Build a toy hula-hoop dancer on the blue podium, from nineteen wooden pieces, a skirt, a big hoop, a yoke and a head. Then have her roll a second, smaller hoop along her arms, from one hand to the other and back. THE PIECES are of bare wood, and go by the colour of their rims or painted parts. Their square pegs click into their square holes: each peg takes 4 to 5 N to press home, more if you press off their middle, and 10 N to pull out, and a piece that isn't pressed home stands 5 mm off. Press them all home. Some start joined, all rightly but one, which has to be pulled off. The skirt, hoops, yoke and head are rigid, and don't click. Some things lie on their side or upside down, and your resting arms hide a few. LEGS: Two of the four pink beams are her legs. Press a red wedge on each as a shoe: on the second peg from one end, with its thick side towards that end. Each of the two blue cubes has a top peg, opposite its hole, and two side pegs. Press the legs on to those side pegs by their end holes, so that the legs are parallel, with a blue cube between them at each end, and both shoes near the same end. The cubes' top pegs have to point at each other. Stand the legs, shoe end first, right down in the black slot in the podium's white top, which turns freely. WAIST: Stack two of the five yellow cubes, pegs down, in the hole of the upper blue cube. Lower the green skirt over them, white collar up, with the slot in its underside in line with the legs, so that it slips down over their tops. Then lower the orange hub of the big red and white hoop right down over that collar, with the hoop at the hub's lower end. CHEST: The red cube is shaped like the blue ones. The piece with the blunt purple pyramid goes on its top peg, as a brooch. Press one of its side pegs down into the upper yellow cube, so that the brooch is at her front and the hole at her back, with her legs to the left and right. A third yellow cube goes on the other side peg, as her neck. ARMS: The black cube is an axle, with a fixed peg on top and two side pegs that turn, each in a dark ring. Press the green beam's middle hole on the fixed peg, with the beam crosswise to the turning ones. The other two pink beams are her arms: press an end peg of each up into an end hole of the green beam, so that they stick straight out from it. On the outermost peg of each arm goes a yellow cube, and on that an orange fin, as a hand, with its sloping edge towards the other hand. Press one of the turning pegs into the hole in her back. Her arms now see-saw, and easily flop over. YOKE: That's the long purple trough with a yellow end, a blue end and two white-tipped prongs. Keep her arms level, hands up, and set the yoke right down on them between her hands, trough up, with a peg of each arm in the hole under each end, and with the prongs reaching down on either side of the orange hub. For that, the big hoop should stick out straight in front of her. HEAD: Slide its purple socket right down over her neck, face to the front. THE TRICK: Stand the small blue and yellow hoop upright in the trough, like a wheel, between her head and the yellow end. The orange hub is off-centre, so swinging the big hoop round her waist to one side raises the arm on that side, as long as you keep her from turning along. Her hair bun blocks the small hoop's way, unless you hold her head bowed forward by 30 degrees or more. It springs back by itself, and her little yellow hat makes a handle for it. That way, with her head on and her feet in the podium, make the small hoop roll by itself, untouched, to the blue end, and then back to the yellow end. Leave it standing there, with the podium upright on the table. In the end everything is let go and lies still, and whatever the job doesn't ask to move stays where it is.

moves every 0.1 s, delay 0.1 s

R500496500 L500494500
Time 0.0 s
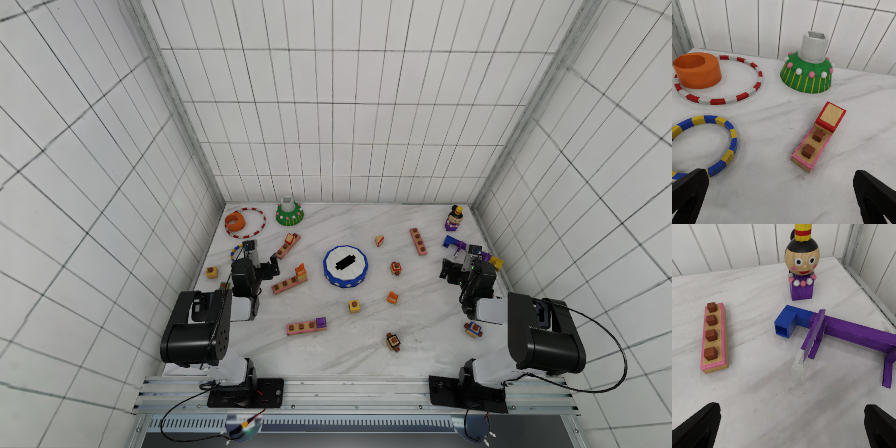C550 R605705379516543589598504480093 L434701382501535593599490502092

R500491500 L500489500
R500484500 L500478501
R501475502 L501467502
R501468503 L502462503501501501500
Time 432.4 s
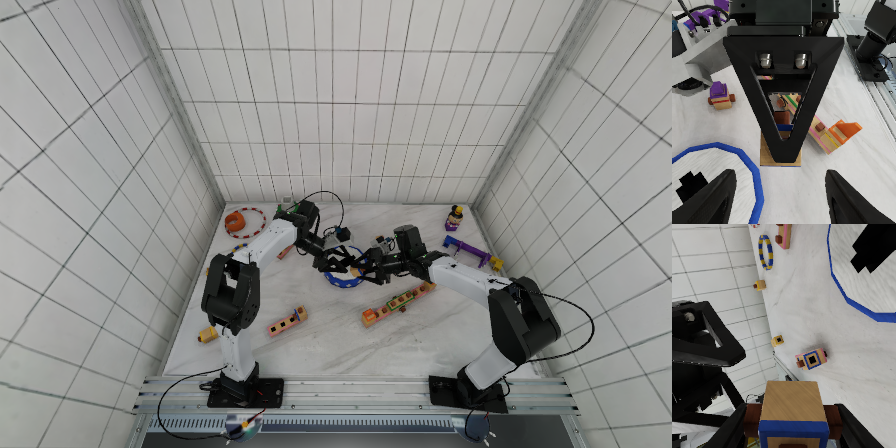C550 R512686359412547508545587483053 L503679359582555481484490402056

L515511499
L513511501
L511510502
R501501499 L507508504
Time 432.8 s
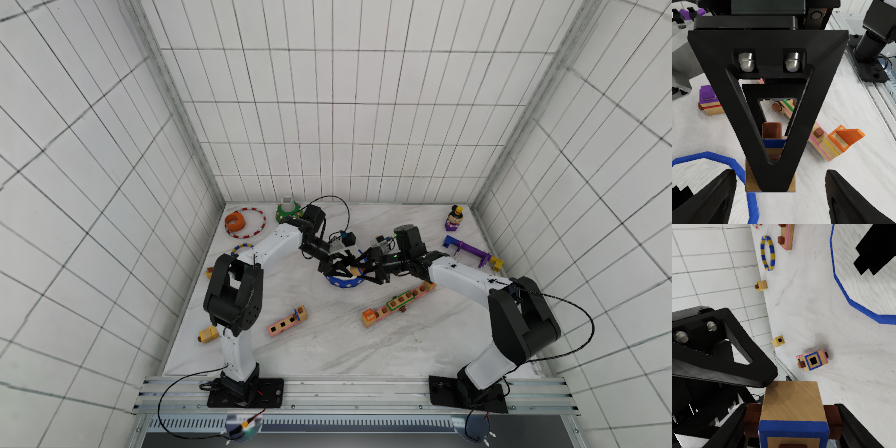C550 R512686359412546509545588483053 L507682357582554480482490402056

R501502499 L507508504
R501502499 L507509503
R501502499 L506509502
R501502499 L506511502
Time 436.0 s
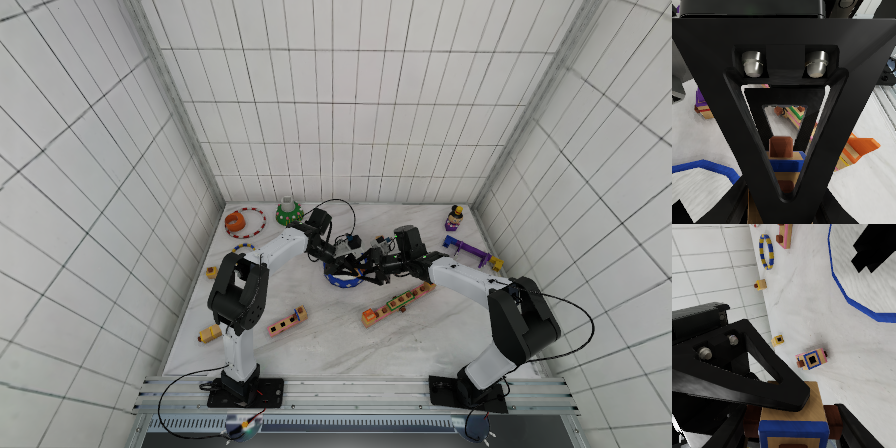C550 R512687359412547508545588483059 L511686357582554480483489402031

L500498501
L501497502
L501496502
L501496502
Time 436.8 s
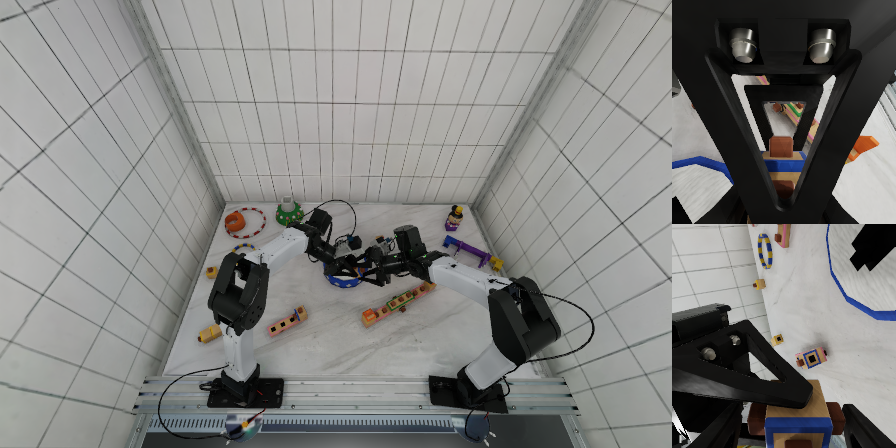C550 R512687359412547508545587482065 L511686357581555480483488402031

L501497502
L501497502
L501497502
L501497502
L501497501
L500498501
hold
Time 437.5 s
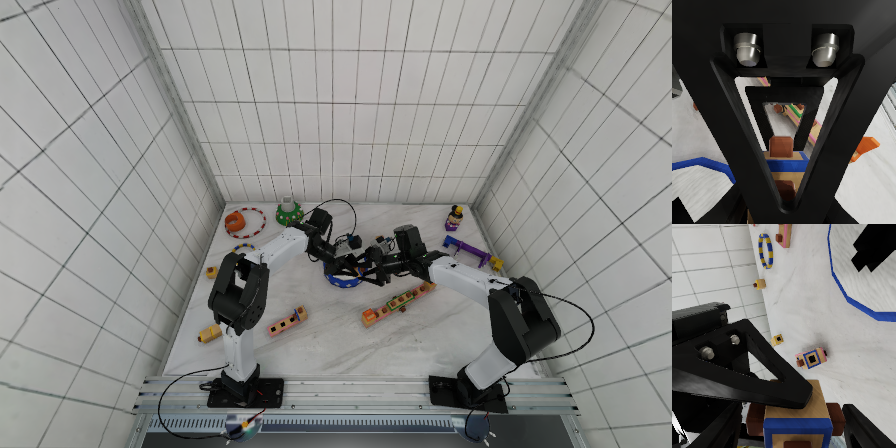C550 R512686359412547508545587483065 L511686357581555480483489402031

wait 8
R500500500500500500505 L501498500
R500500500499500500505 L501498500
R505498500 L501498500
R509496500
R515494498
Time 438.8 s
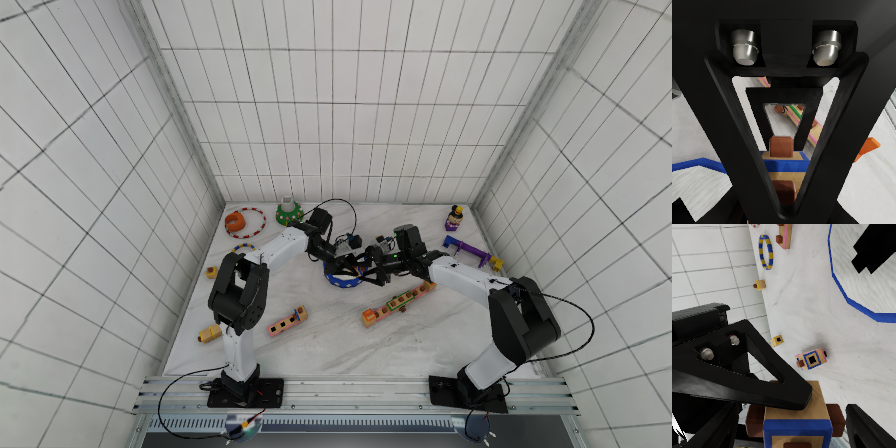C550 R512686359412548508546587483069 L511685357581555480483489402031

R519490497
R519486495
R518482493
R514483492501498502500 L492501498501498501490
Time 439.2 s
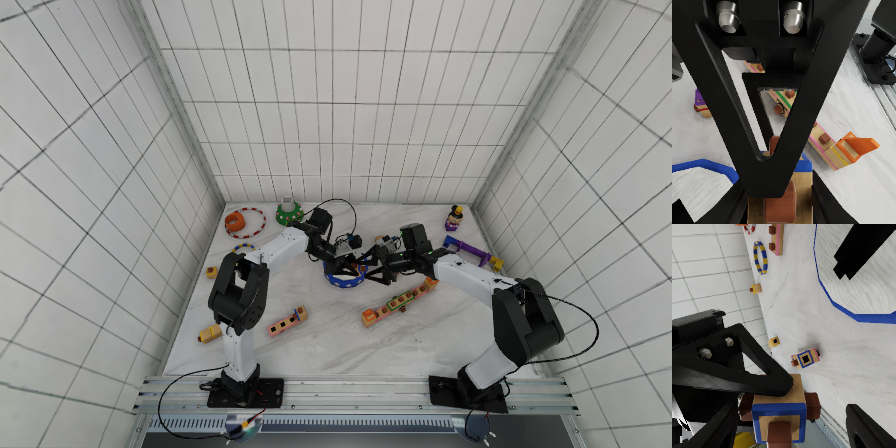C550 R517686360413549509547586481069 L511685357581555480483489402031

R511485492501498502500 L485503497502495502490
R506488491501498503500 L473505491502492504490
R503490493501498503500 L462504487503489507490
R502491494500498503500 L455501487505486509490
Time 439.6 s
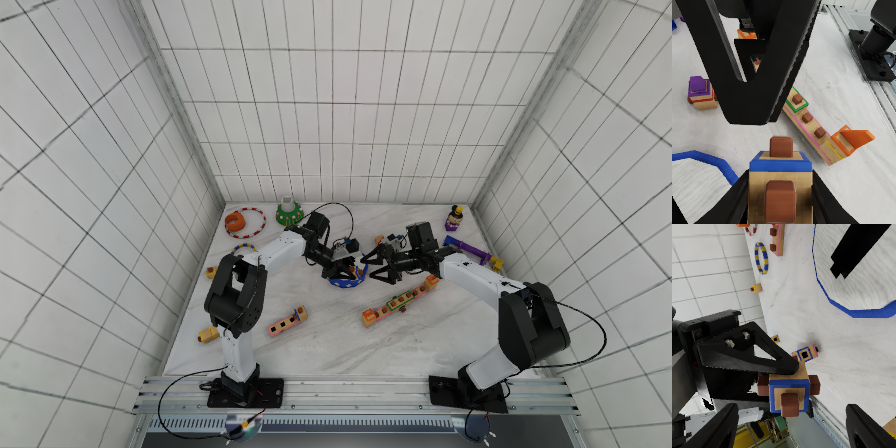C550 R520684360413549509547586481069 L508687354581555481486488402031

R502492494 L454503487506485510490
R502492494 L462506490505487510490
R501492495 L461510490504487511490
R501492495 L459513489503487512490
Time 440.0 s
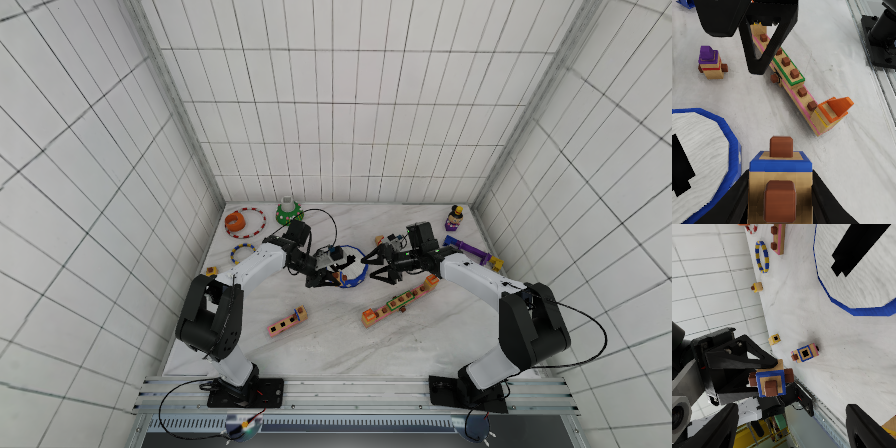C550 R520684359413549509547586481069 L496687349579560493497491400031

R501492495 L457514486502487512490
R501492495 L456513484502486512490
R501492495 L455514481501486513490
R501492495 L455516480500487513490
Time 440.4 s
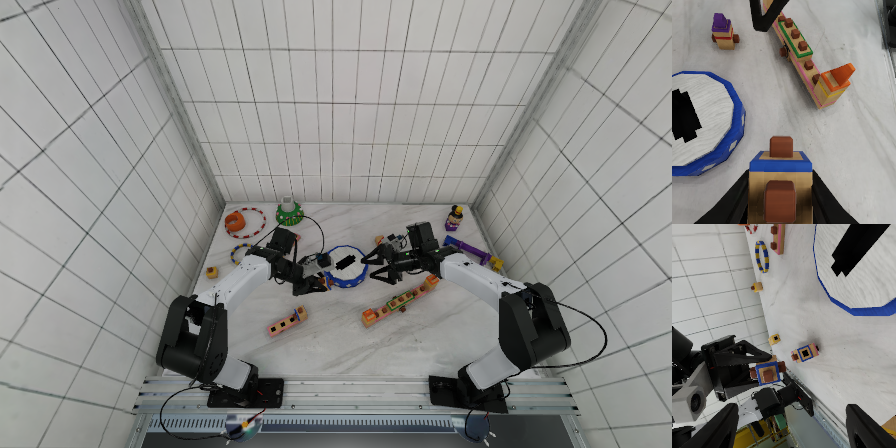C550 R520684359413549509547586481069 L485689345575566503509495401031

R501493496 L454517479499487513490
R501495497 L453519477498487514490
R501498498 L454520475498488514490
R501500498 L454520473498488514490
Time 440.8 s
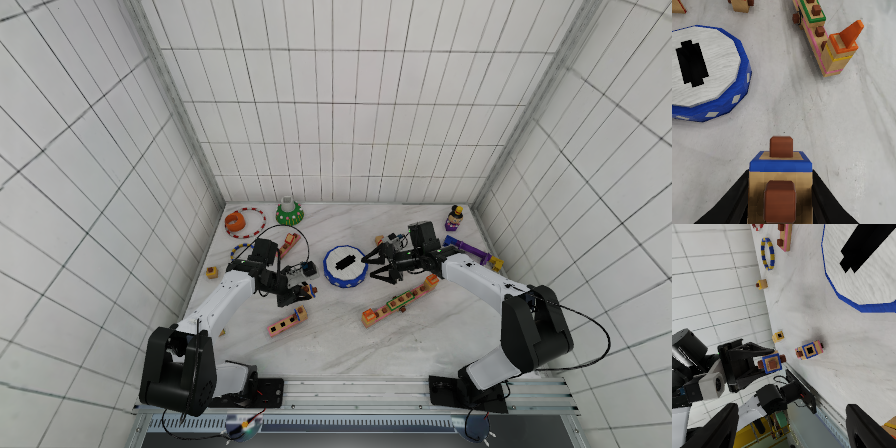C550 R520682359412547508545587483069 L473691340568572513523496403031

L454521472498489514490
L456522472497490514490
L457523471496490514490
L460523470495491514490
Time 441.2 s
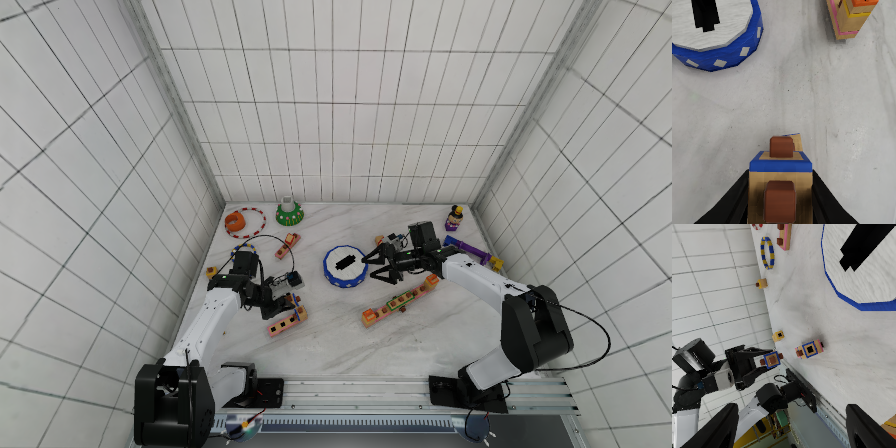C550 R521682358412547508545587482069 L461694334559578521535499406031

L464522471495492512490
L470522474495494511490
L476522476495496510490
R500502499 L480522478495497509490
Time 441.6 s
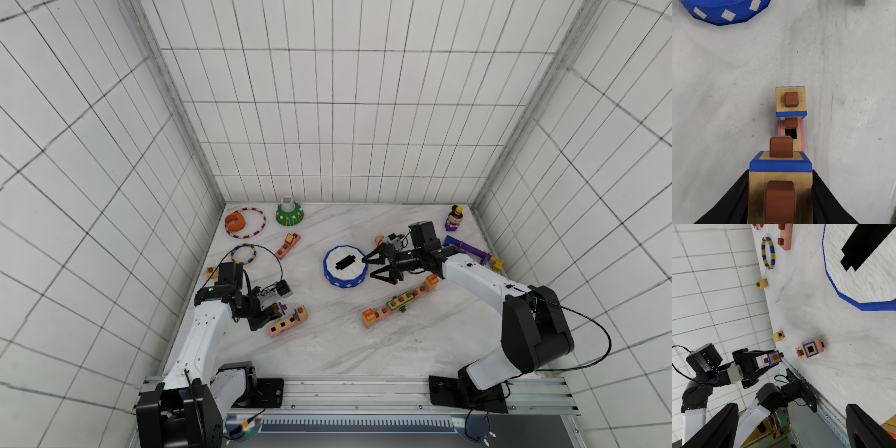C550 R521682358412547508545588482069 L452698329551582525543500410031

L484519481495498507490
L487518485496498506490
L490518487497499506490
L491518487497499505490
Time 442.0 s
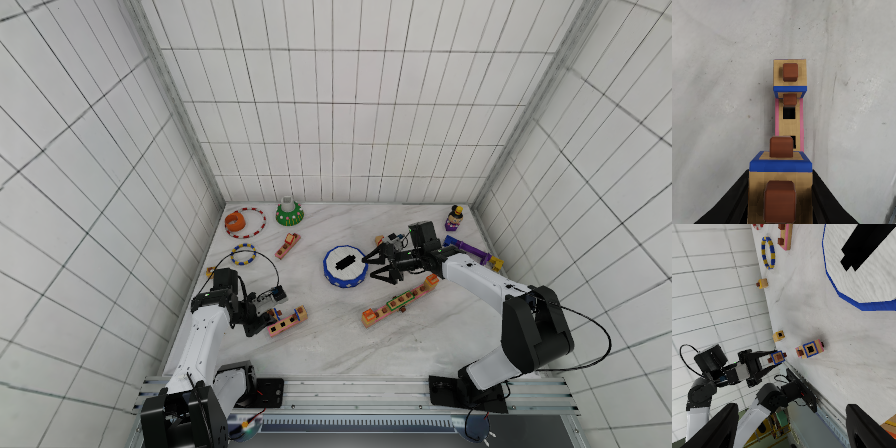C550 R521682358412547508545588482069 L449701326548584524545500411031

L491517490498499505490
L491514492498498505490
L493515492498499505490
L493515493498499505490
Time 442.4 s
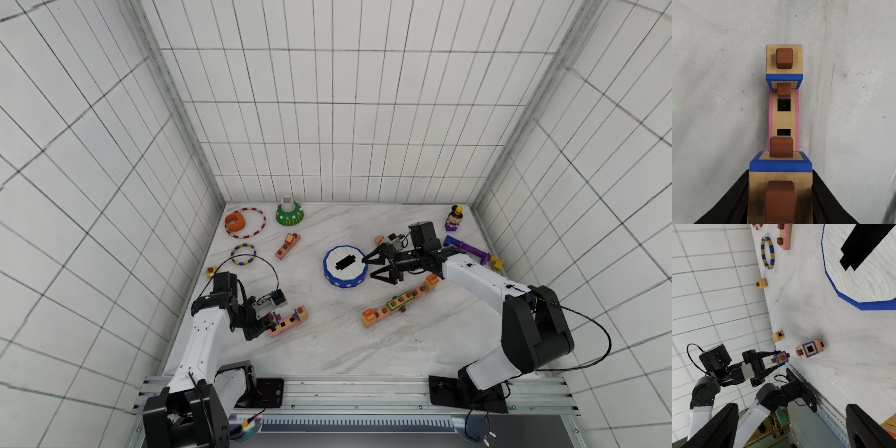C550 R521682358412547508545587482069 L448704325547585523546499411031

L494514492498499504490
L494512493498499504490
L494510493498499504490
L494509493498499504490
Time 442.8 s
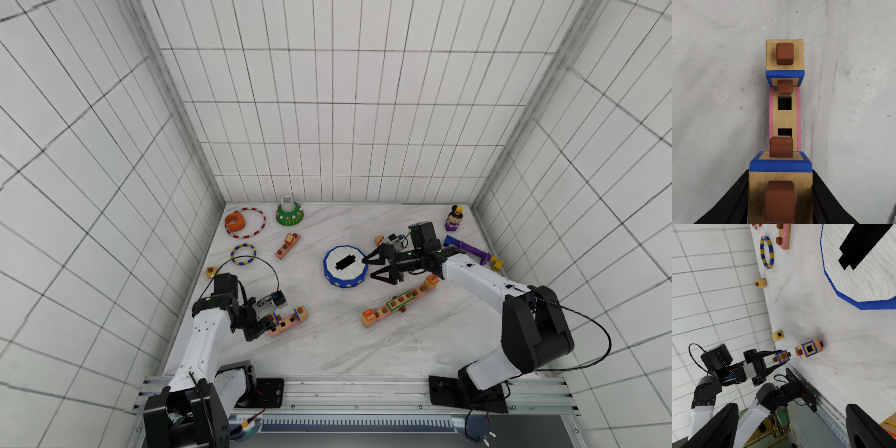C550 R521682358412547508545587482069 L448705325547585524545500411031

L494509493498499504490
L494509492498499504490
L494510492497499504490
L494510492497499504490
L494510492497499504490
L494510492497499504490
L494510492497498504490
L495508493498499503490
L497504496
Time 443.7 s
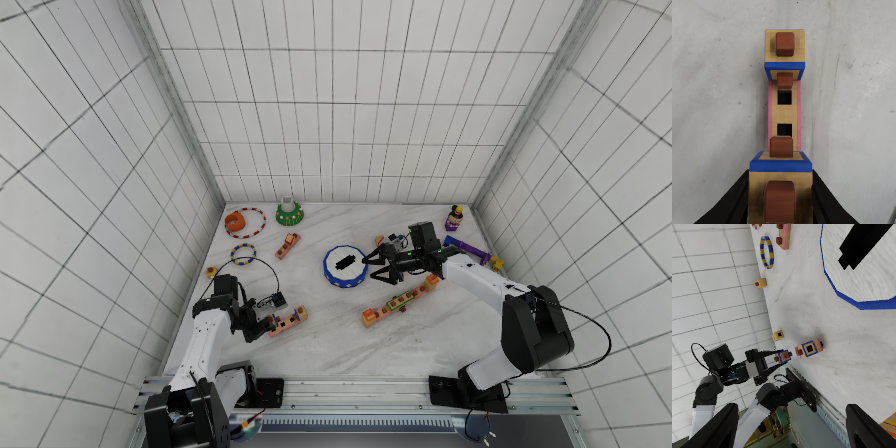C550 R521682358412547508545587482069 L447707324545586523546500411031

L498502498
L498501498
L498501498
L498501498
L499501498
L499501498
L499501498
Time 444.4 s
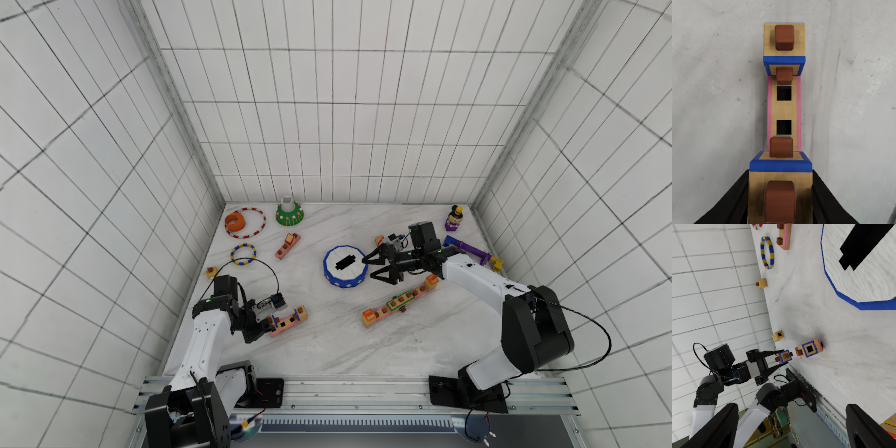C550 R521682358412547508545587482069 L446707324545587523546500411031

L499501498
L499501498
L499501498
L500504498
L501507498500499500490
L501510498
L501508499
L501505501
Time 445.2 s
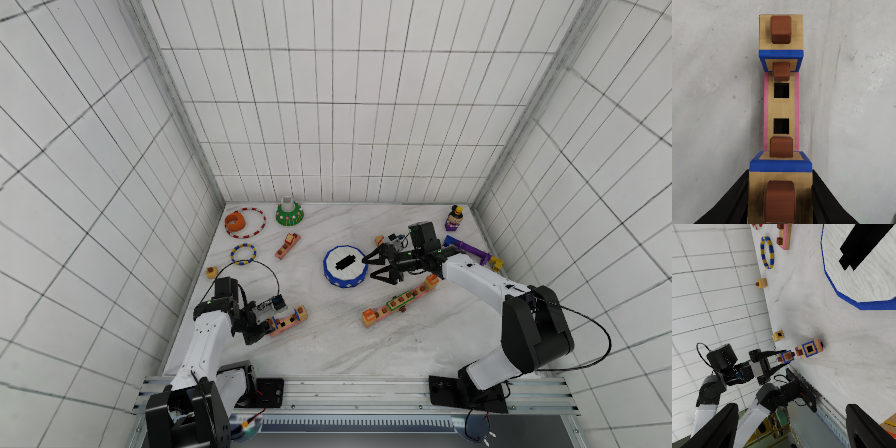C550 R521682358412547508545587482069 L447709323544587522546499411031

L501503501
L501503500
L501504499
L501504499
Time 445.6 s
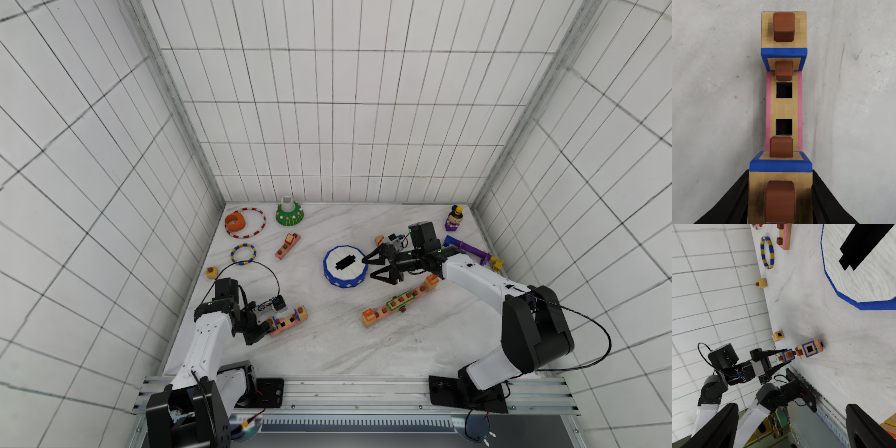C550 R521682358412547508545587482069 L446710323544587524546501411031

L501504498
L501504498
L501504498
L501503499
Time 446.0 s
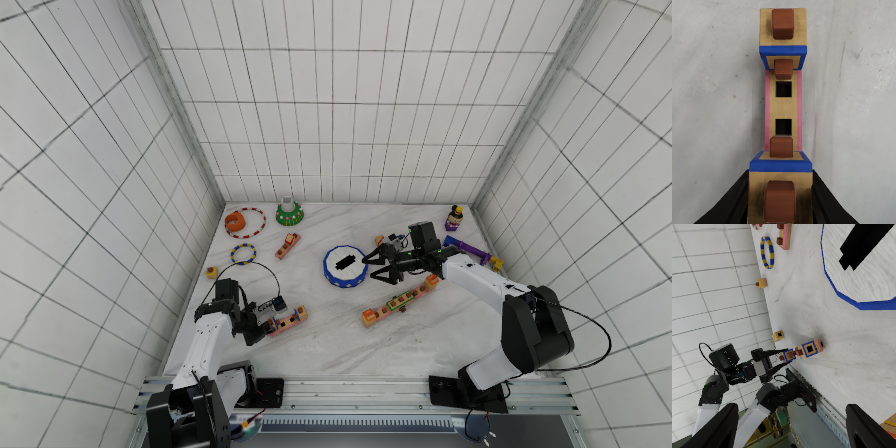C550 R521682358412547508545587482069 L446710323544587524546501411031

L501502499
L501502498
L501502498
L501502498
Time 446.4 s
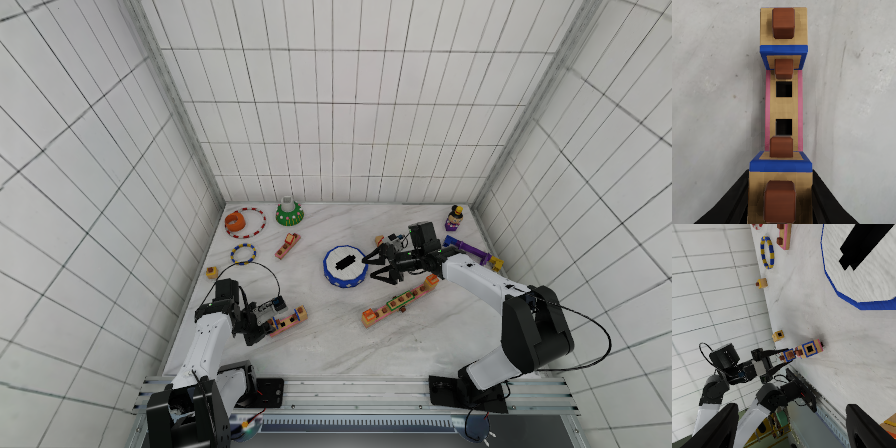C550 R521682358412547508545587482069 L446711323544587524546501411031

L501502498
L501502498
L501502498
L501502498
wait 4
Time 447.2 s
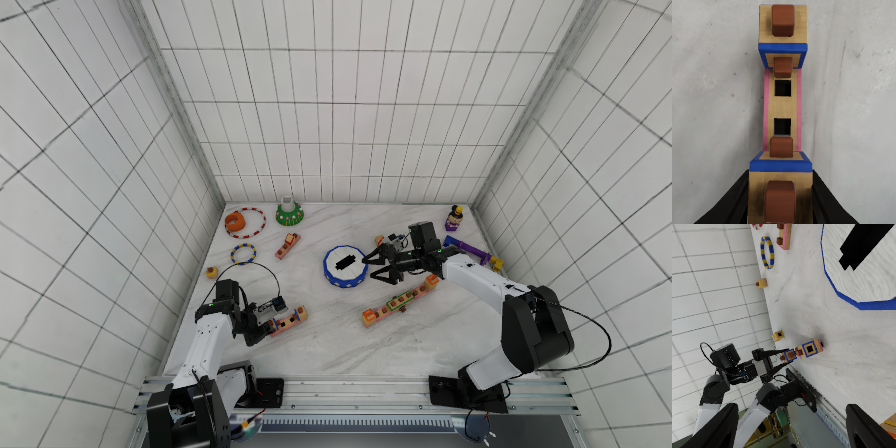C550 R521682358412547508545587482069 L447711323544587523547500412031

L500501500
L500501500
L500502501
L501502501500500499490
L501503500
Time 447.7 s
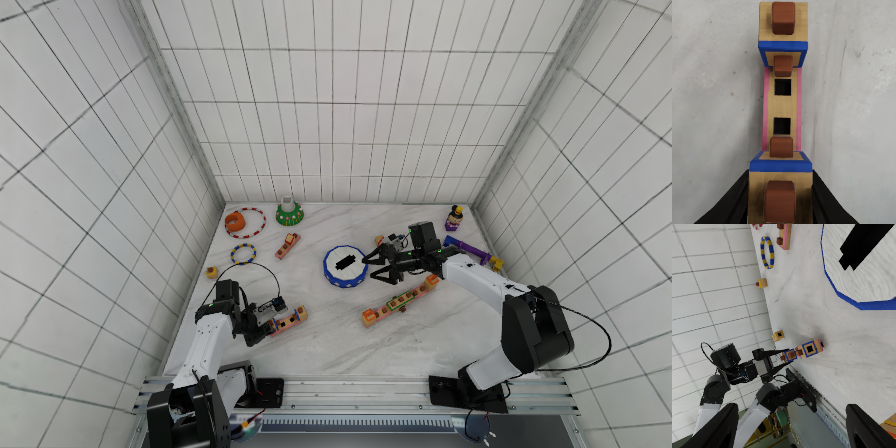C550 R521682358412547508545587482069 L447711323544587523547500412031

L501503500
L501502501
L501503501
L501503500
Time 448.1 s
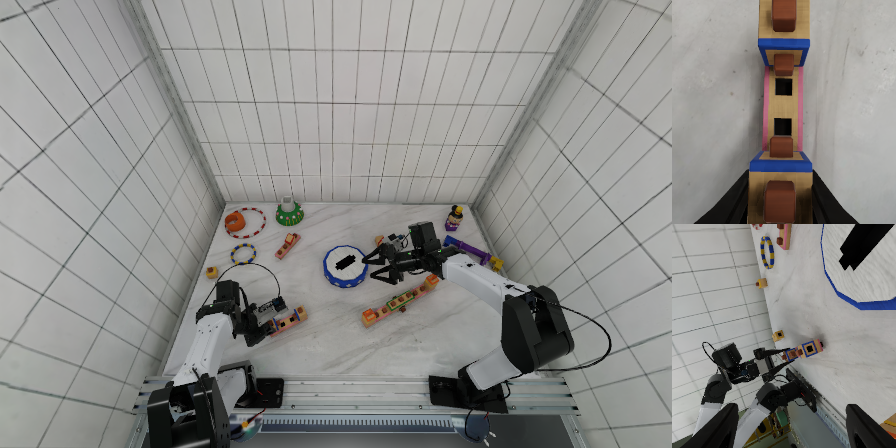C550 R521682358412547508545587482069 L446712323544587524547500412031

L501503500
L499509497498501500490
L498514493496500501490
L497516489495500502490
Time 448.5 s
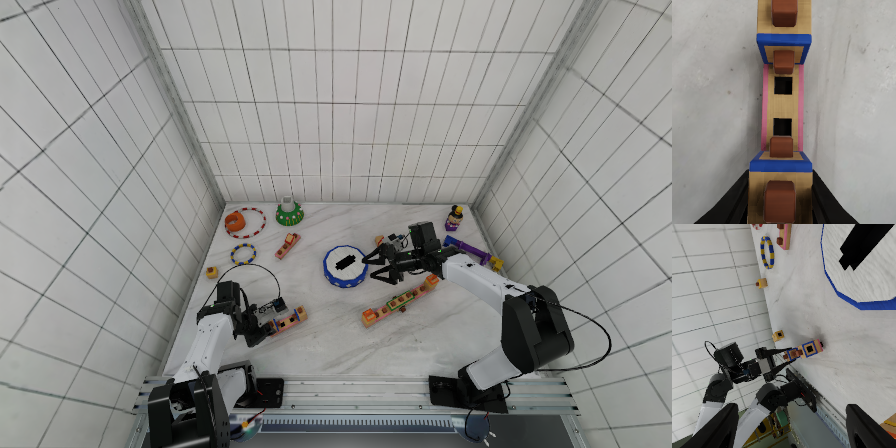C550 R521682358412547508545587482069 L447714323544587523547499412031

L496516486494500504490
L497514486493501504490
L497514486493501504490
L496513487494500503490
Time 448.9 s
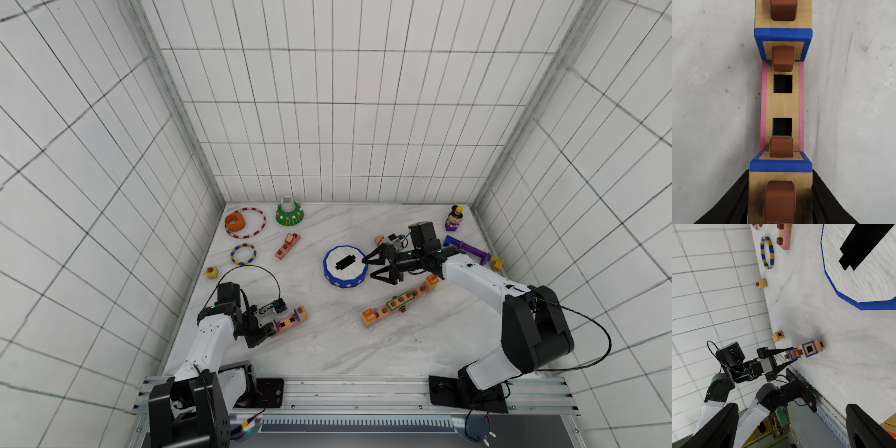C550 R521682358412547508545587482069 L447715323544587523547499412031

L496513487494500503490
L496513487494500503490
L497513487494501503490
L499501495498501501490
L502489502502501499490
L501490502
L501491501
L501495502
L501498503
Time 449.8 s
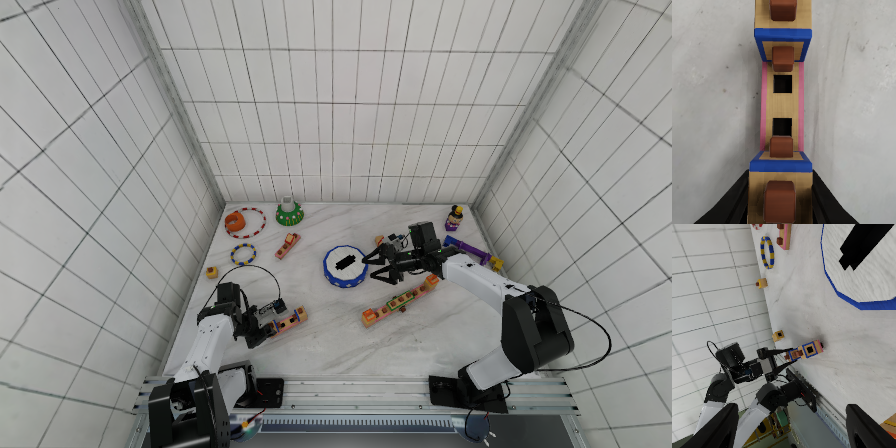C550 R521682358412547508545587482069 L447714322544587523547499412031

L500501503
L500501503
L500501502
hold
hold
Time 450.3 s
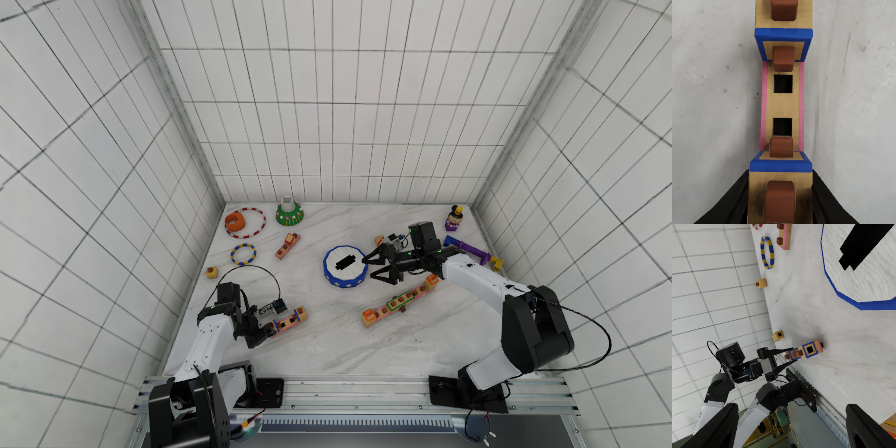C550 R521682358412547508545587482069 L447715323544587523547499412031

hold
L502500501500502500525
L502500501500502500525
L498495500500501500522
L495489499
L491482497
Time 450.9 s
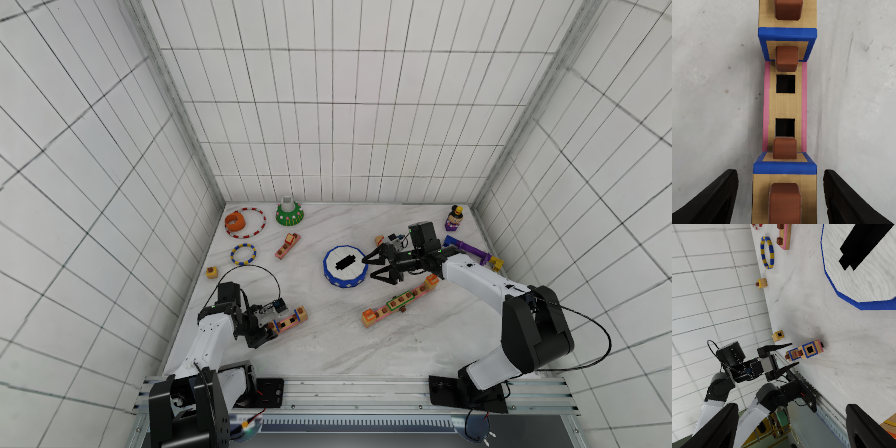C550 R521682358412547508545587482069 L446715323545587523547499412054

L489474497
L489470501501501500500
L491471501
L494475509498501500500
